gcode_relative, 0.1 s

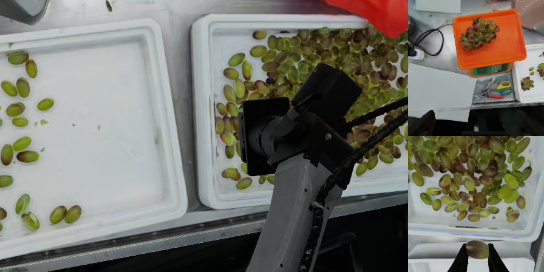R 341 -511 121, 4 -17 -98, -100 -5 -3, 25. L 275 254 385, 47 -1 -88, 0 -100 2, 93. Camera 377 -51 1054, -4 -38 -92, -4 -92 39

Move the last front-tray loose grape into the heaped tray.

T1 G91 G1 X0.0 Y-14.5 Z-4.1 A0.9 B0.0 C0.0 S24.2
